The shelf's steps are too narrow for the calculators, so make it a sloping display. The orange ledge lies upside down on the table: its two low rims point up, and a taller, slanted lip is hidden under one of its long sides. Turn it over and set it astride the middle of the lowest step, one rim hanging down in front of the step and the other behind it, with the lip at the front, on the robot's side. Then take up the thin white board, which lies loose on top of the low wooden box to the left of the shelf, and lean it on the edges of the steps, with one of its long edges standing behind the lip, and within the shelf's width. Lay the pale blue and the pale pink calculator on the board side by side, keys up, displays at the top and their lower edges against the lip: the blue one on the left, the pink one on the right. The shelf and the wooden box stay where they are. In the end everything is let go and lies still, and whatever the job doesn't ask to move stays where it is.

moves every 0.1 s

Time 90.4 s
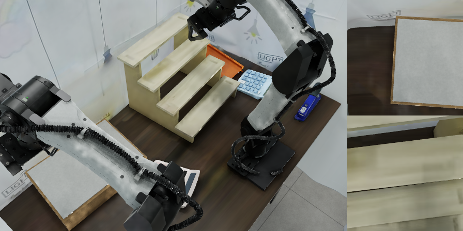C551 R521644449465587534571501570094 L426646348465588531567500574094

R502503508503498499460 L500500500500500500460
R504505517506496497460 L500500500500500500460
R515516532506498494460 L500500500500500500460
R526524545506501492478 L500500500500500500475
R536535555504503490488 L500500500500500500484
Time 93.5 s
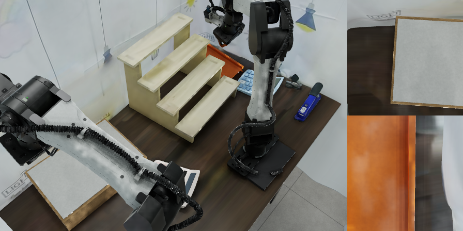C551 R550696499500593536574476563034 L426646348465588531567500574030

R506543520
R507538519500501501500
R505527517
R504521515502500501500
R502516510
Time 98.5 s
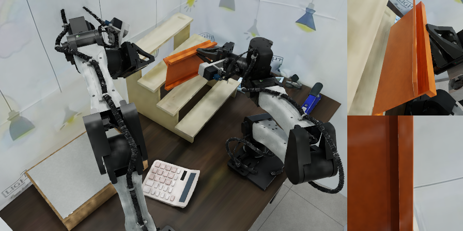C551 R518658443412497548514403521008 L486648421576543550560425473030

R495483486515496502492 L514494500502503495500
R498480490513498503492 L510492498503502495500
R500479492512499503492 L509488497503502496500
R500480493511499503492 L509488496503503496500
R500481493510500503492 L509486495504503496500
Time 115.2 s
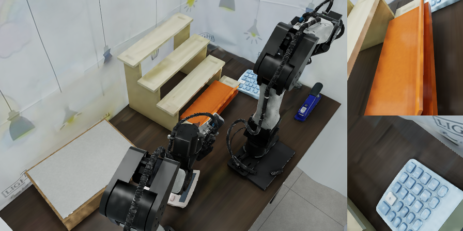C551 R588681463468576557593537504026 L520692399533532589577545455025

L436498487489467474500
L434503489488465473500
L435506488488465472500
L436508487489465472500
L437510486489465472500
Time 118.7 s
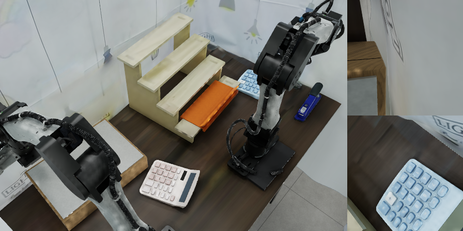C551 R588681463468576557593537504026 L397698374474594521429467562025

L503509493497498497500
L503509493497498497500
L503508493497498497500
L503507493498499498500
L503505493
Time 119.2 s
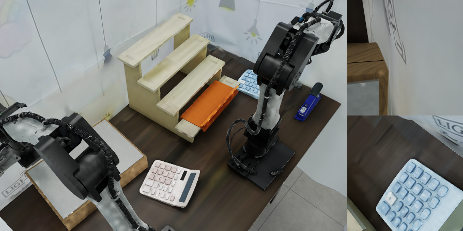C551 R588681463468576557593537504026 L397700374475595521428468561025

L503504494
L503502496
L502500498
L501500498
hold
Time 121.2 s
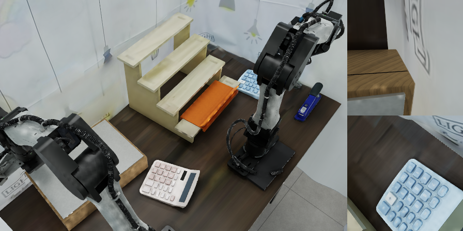C551 R588681463468576557593537504026 L399704371478596517426472562000

L495511503
L494509504502500502500
L497507502
L500505499
L503505497
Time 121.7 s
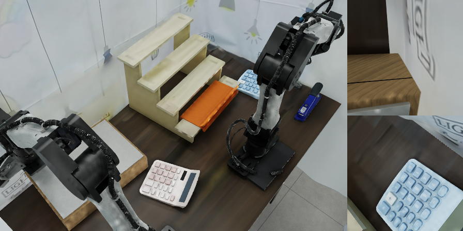C551 R588681463468576557593537504026 L399705371477596518427470561000

L505505495
L509505491
L513505487
L520505481
L526505477
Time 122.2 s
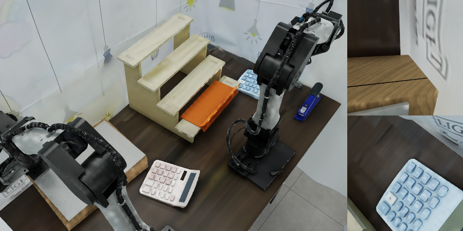C551 R588681463468576557593537504026 L402705367474594520427467560000

L529506476499501497500
L530506476499501497500
L530506476499502497500
L530506476499502497500
L533507475498502495500
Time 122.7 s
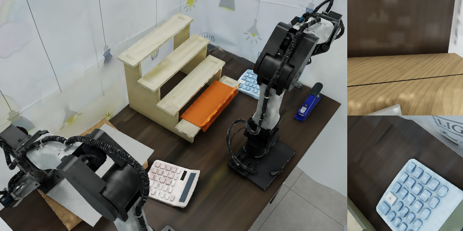C551 R588681463468576557593537504026 L411705357473594519427467560000

L535508474497501494500
L531502481496501492500
L526497486496502491500
L521483496498510492500
L518469504501517494500
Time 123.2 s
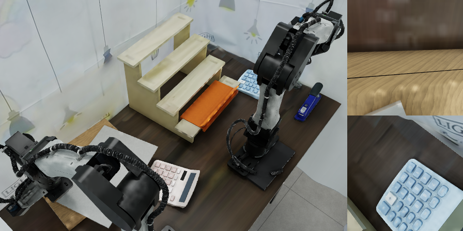C551 R588681463467576557593537504026 L419704351478596517428472563000

L519463501505528497500
L517460499510535501500
L523471490512541501500
L528482488512546500500
L533491487513549500500
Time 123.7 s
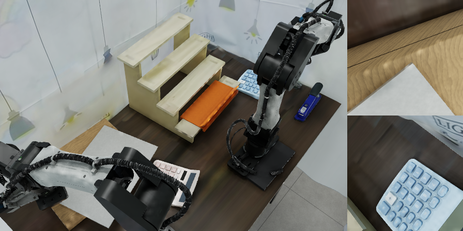C551 R588681463467576557593537504026 L423694345486594531456466583000

L537497487513550500500
L541499487514550501500
L540498488515550502500
L540498489517550503500
L540497489517549503500
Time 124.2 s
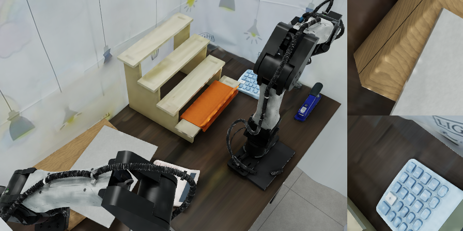C551 R588681463467576557593537504026 L434696335504590543504457590000

L540499489518547502500
L540501488518545500500
L537502488518540499500
L535500489518536498500
L529498493517529497500
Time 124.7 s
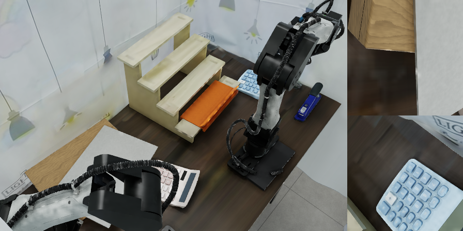C551 R588681463467576557593537504026 L443698326523585548544447572000

L525497494515524496500
L521497498512517495500
L517496500510511494500
L515495503508507494500
L513494505506504493500
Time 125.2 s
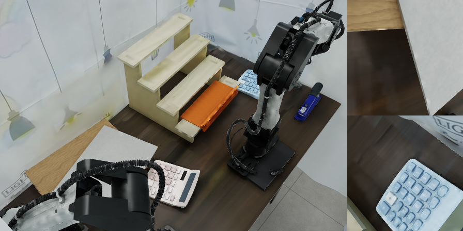C551 R588681463467576557593537504026 L446699323530581550556442559000

L512494506505502493500
L512494506505501492500
L511494506505500492500
L510494506504500493500
L506495505503499495500
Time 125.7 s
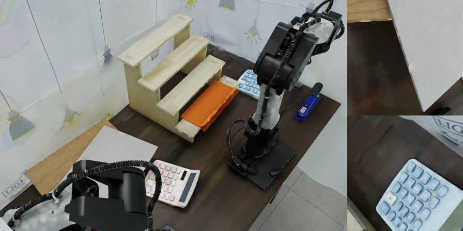C551 R588681463467576557593537504026 L448698324535579551555439557000

L503495505503499497500
L501497504
L499498503
L499499501
hold
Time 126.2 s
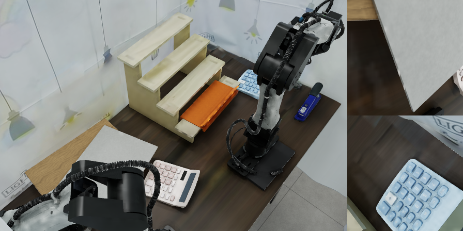C551 R588681463467576557593537504026 L449697325537576553552436556000

hold
hold
L493510503498499504538
L488520505497499507538
L495526512500501506524
L503529518503504504500
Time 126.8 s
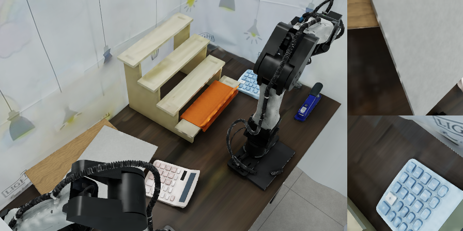C551 R588681463467576557593537504026 L451701327537576553554436555037

L504523518508504499500
L501517515511502496500
L496511512514500495500
L497507511516500495500
L497504510517500495500
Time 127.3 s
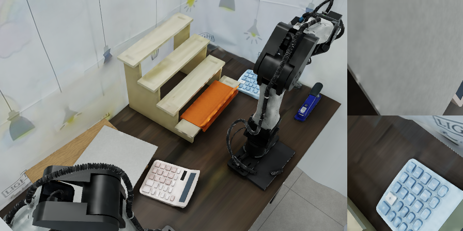C551 R588681463467576557593537504026 L454706333548562562546422542037

L498501509518499493500
L498499507516499492500
L499498506514499491500
L498497504510499494500
L498497502508499495500
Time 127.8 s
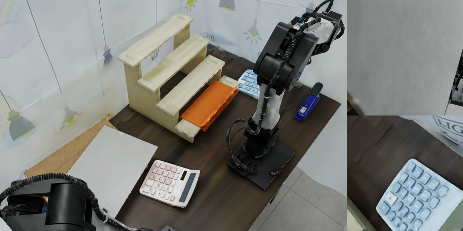C551 R588681463467576557593537504026 L454708336554544572536411528037

L498496501505499497500
L498496500503499498500
L499496499
L499497499
L499497498
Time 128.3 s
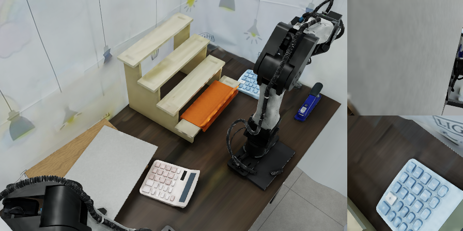C551 R588681463467576557593537504026 L454707336554541574534410525037

L499498499
hold
hold
hold
hold
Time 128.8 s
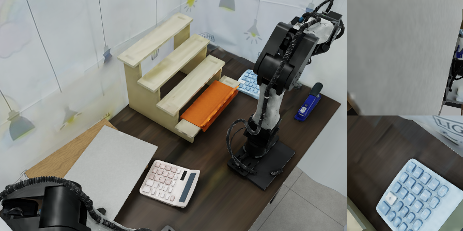C551 R588681463467576557593537504026 L454707336554540574533409525037

L500500499499500500463
L500500499499500500463
L500500500499500500484
L496509498498501506490
L495513498498501508491
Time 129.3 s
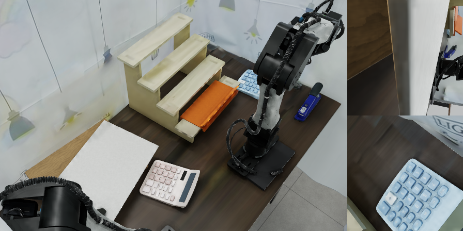C551 R588681463467576557593537504026 L455703336556535575527407524010

L495513498498501508491
L495513498498501508491
L493503508503494507491
L492494517508488507491
L496483527513481506491
L498473534517476506491
L502470535517477508492
L505471534516479509494
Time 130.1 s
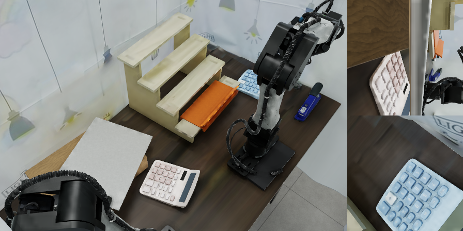C551 R588681463467576557593537504026 L460697344542526587523404518004

L505472527514484520500
L506469521512486527500
L504462516511487532500
L505455514512488531500
L500447513514489529498
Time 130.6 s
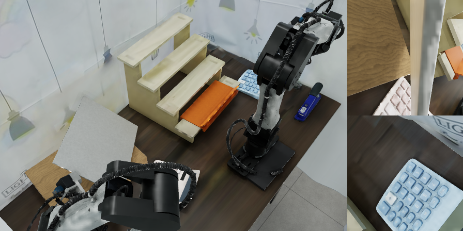C551 R588681463467576557593537504026 L461687350517533593564424515003

L496441512516490527498
L487427511517492524498
L478413511517494524498
L474400516517498521498
L477397520517502517498
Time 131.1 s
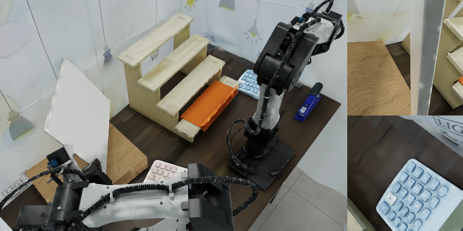C551 R588681463467576557593537504026 L453661353499529596587453515003

L488400531518510511498
L496405540517517507498
L514431553515525499498
L526452560513529494498
L538484563508530489498
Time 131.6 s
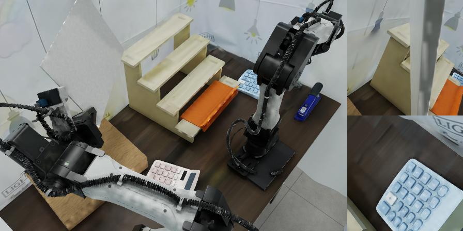C551 R588681463467576557593537504026 L457637372523517596589457486003

L544504562504527488498
L549520558501522487498
L551521555501517489498
L553519550502513490498
L554516547503510491498
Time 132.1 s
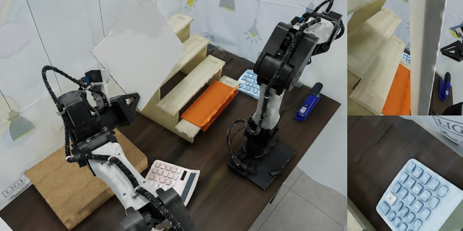C551 R588681463467576557593537504026 L480652394555516582569435466003

L557516541503508491498
L560516538504506490498
L561516531505506491498
L561516526505506492498
L548512519508505494498
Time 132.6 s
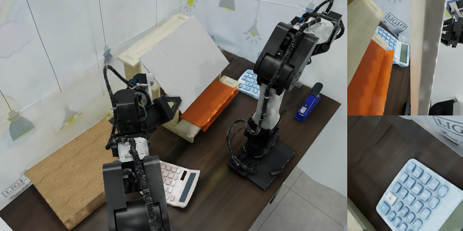C551 R588681463467576557593537504026 L507670405569517570553422467003

L536509515511503496498
L519513511511501498498
L510518509509500499498
L505514506508500500498
L504508504508500500498
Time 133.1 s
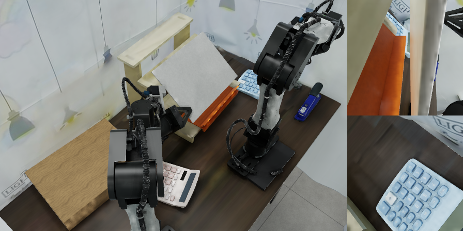C551 R588681463467576557593537504026 L513685409570519569550418472003

L505494502510501500498
L505486501512501501498
L506483500512502501498
L506485500511502501498
L506486499510502501498
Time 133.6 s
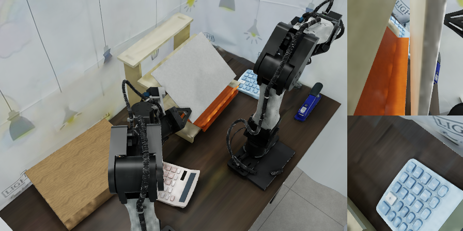C551 R588681463467576557593537504026 L513686409569517570550419470003

L506487499509502501498
L505489499508502501498
L503490500507501501498
L501492501505501501498
L501495500503501501498
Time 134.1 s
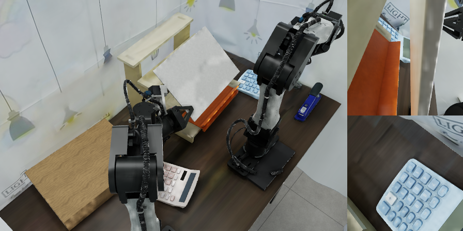C551 R588681463467576557593537504026 L515683409570514570550421465003

L500498500
hold
hold
L501501500503501500498
L501502500506501500498
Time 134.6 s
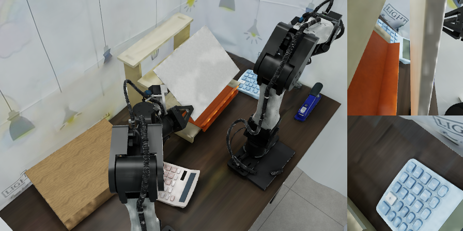C551 R588681463467576557593537504026 L515683410570512570551422463003

L501513499504501500498
L501524497
L500525497499501500498
L500522498
L499517499
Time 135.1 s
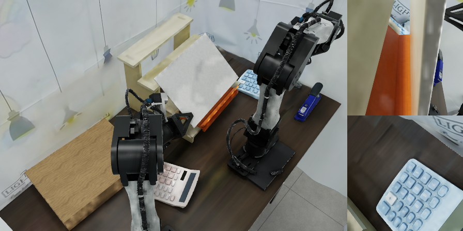C551 R588681463467576557593537504026 L515692409570512570551422463003

L499517499501501500498
L499517498499501499498
L500515497498501499498
L499509497
L499505497
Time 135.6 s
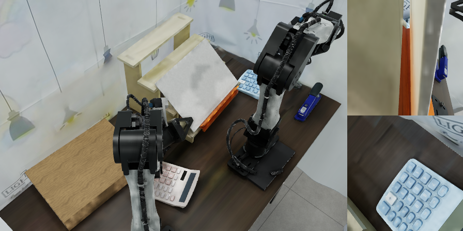C551 R588681463467576557593537504026 L515697409571512569550422462003

L499504497
L499504498
L499505498
L499506498
L499506498
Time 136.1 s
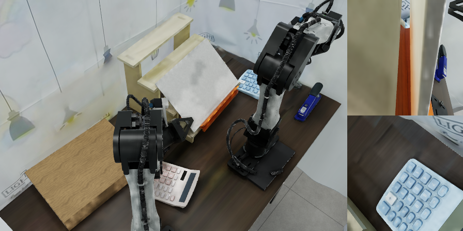C551 R588681463467576557593537504026 L515697409571512569550422462003

L499504498
L500502499
L500502499
L500502499
L500502499
L500502499
L500502499
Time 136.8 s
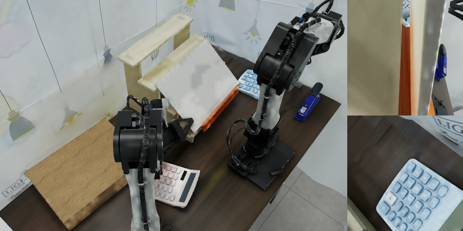C551 R588681463467576557593537504026 L515697409571512569550422462003

L501502499
L500502499
hold
L500502499
L501502499
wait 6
R503505496497506503516 L500501499499500500514
R505510493493512506516 L500501499499500500512
R509522483488520511508 L495509494494497503509
